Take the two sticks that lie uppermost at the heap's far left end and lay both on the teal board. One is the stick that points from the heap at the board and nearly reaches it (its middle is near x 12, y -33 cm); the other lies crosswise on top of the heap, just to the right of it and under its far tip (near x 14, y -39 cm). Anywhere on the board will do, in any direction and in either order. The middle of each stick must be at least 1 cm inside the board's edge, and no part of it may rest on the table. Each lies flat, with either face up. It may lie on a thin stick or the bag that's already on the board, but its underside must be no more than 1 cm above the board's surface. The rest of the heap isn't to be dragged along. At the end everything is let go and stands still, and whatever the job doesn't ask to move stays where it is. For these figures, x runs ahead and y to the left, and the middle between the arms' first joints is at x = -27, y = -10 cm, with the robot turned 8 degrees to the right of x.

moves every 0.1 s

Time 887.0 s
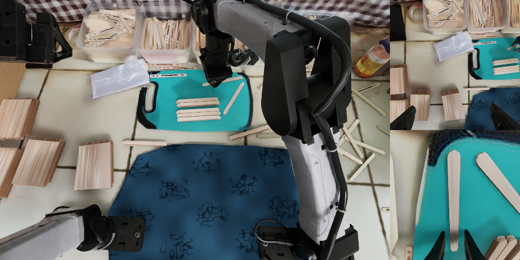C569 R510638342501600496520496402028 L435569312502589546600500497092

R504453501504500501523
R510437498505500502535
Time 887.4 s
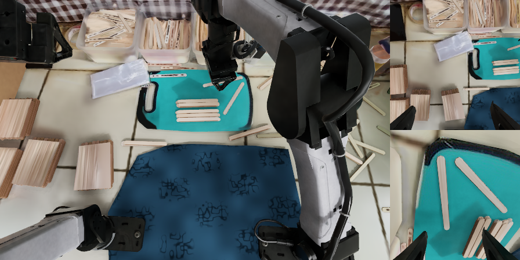C569 R512625338501600494520494402073 L435569312502589546600500497092

R517446496508500503524
R513465498506500502512
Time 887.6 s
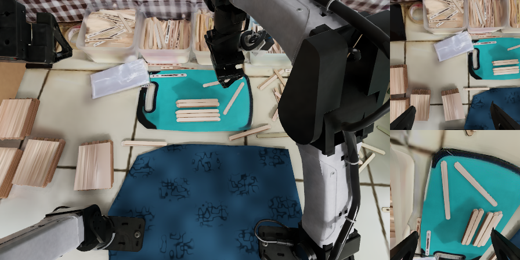C569 R514618338500600498520498402091 L435569312502589546600500497092

R509479497504500501500
R506487496
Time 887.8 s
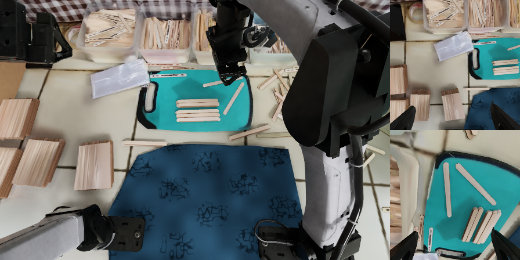C569 R514617338499600499520499402091 L435569312502589546600500497092

R506489496
R506488497
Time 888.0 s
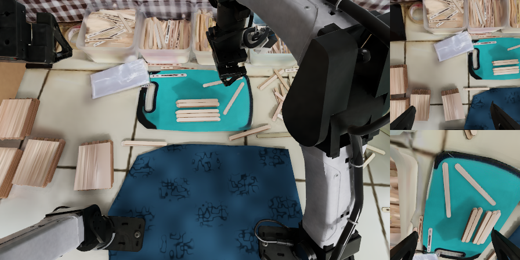C569 R514617338499600499520499402091 L435569312502589546600500497092

R506488497
R505489498
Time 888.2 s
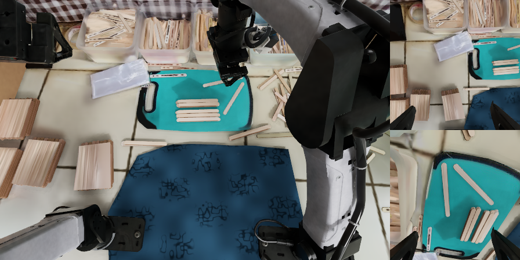C569 R515615338499600500520500402091 L435569312502589546600500497092

R504492500
R503497500
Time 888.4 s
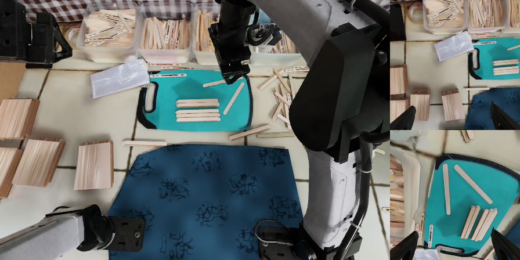C569 R515614338499600501520501402091 L435569312502589546600500497092

hold
R501502500
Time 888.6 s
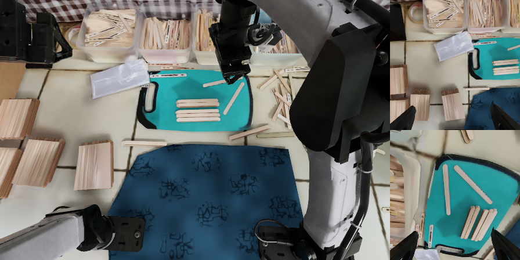C569 R515614338499600501520501402091 L435569312502589546600500497092

hold
hold
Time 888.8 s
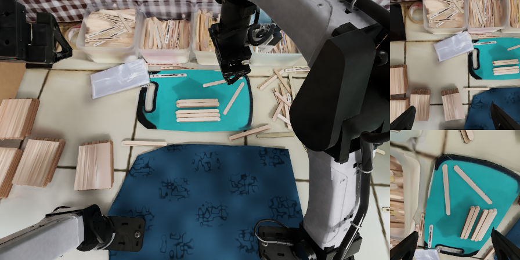C569 R515614337499600501520501402091 L435569312502589546600500497092

hold
hold
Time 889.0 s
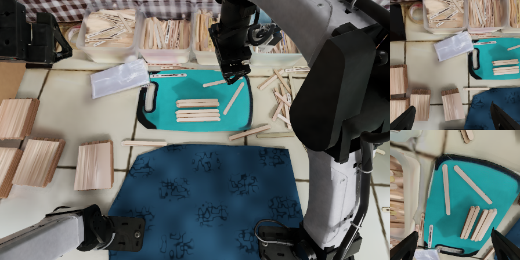C569 R515614337499600501520501402091 L435569312502589546600500497092

hold
hold
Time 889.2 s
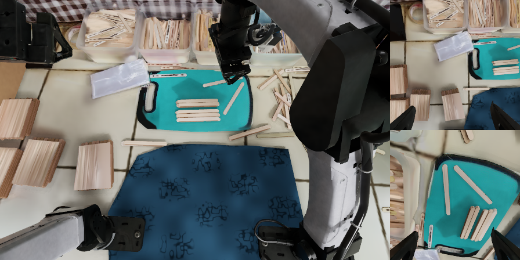C569 R515614337499600501520501402091 L435569312502589546600500497092

hold
hold
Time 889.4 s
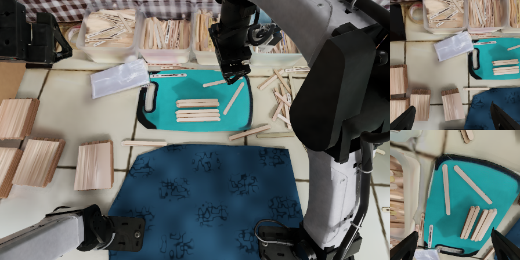C569 R515614337499600501520501402091 L435569312502589546600500497092

hold
hold
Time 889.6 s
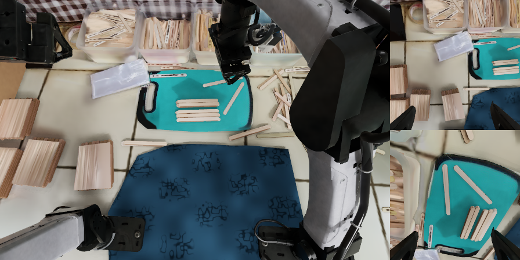C569 R515614337499600501520501402091 L435569312502589546600500497092

done
